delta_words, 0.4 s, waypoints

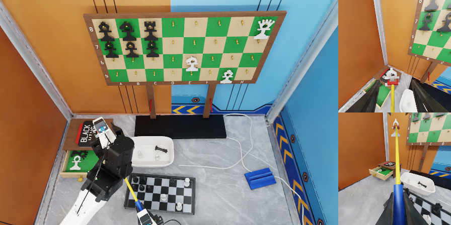R -116 906 197, -50 2 86, 86 -3 50, 18. L -235 691 403, -51 18 84, 86 0 51, 65. Camera 1129, -1 82 57, 100 1 0

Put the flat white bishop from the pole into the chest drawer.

R near 1 tipaway 0 close 18 L left 2 down 6 near 1 tipnear 1 ccw 1 tipleft 1 open 1
